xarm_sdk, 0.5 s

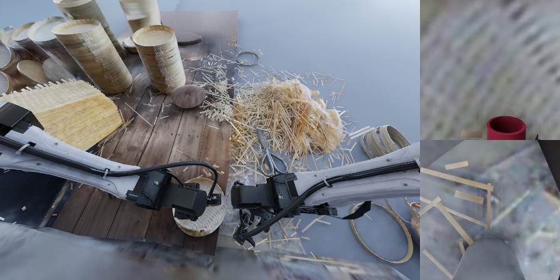R -60 -109 -9, -26 19 -95, 57 82 1, 85. L -33 71 20, -1 -33 -94, -100 -5 3, 62. Camera -75 3 564, 49 6 -87, 7 -100 -3
right.set_servo_cartesian([-59.5, -108.7, -8.8, 179.6, -18.8, 145.3])
right.set_gripper_position(791)
left.set_servo_cartesian([-32.7, 70.7, 20.2, 178.5, -19.5, -86.5])
left.set_gripper_position(574)

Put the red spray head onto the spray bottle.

right.set_servo_cartesian([-61.8, -109.5, -9.7, 180.6, -19.5, 145.3])
right.set_gripper_position(620)
left.set_servo_cartesian([-33.6, 71.6, 19.2, 177.2, -19.0, -86.6])
left.set_gripper_position(411)
